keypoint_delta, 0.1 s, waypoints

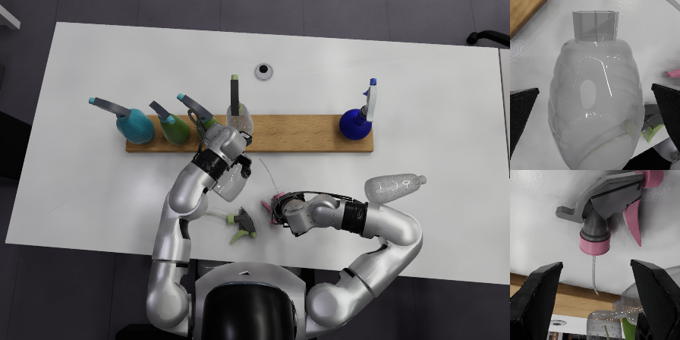R 61 788 77, -12 95 28, -91 0 -42, 49. L -64 790 169, 14 98 -16, 77 -21 -60, 77. Camera 859, -2 98 20, 100 2 0

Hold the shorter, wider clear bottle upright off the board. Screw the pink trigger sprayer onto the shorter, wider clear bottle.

R500501499504500502496499499 L500500500503499497497501503
